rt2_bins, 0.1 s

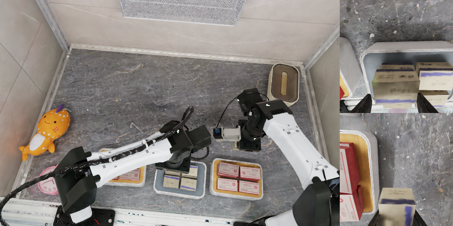R 280 -212 129, 0 0 -100, 100 0 0, 36. L 181 21 121, 0 2 -100, -6 -100 -2, 57. Camera -25 29 917, 45 2 -89, 9 -100 2

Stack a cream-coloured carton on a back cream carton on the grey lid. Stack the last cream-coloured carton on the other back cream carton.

0 123 136 130 128 128 128 202 133 135 135 127 127 103 104
